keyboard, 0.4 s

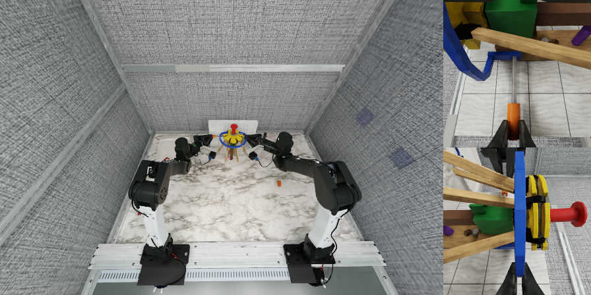R 132 562 537, -86 -1 51, 1 -100 0, 7. L -60 593 568, 71 -2 70, 0 100 3, 13. Camera 796, 0 77 64, 100 0 0

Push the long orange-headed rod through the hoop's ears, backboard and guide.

R> x7 L> d17 w1 x13
